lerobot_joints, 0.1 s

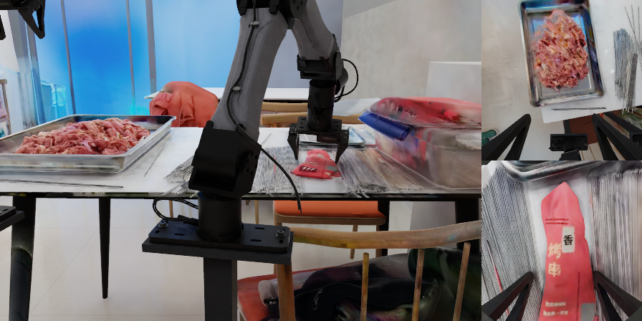R joints -21 119 84 -36 -7 -16, 441 -369 19, 34 2 -94, -7 -100 -4, 92. L joints 12 77 100 -85 7 11, 278 268 305, 47 -2 -88, -2 -100 1, 92. Camera -524 -353 262, 95 17 -26, 18 -98 0
{"right_j1.pos": -20.8, "right_j2.pos": 119.5, "right_j3.pos": 84.4, "right_j4.pos": -35.8, "right_j5.pos": -7.4, "right_j6.pos": -15.8, "right_grip.pos": 100, "left_j1.pos": 11.6, "left_j2.pos": 77.1, "left_j3.pos": 99.9, "left_j4.pos": -84.6, "left_j5.pos": 7.4, "left_j6.pos": 11.2, "left_grip.pos": 100}

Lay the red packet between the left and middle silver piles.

{"right_j1.pos": -19.4, "right_j2.pos": 120.1, "right_j3.pos": 83.8, "right_j4.pos": -36.0, "right_j5.pos": -7.6, "right_j6.pos": -13.7, "right_grip.pos": 100, "left_j1.pos": 11.6, "left_j2.pos": 77.1, "left_j3.pos": 99.9, "left_j4.pos": -84.6, "left_j5.pos": 7.4, "left_j6.pos": 11.2, "left_grip.pos": 100}
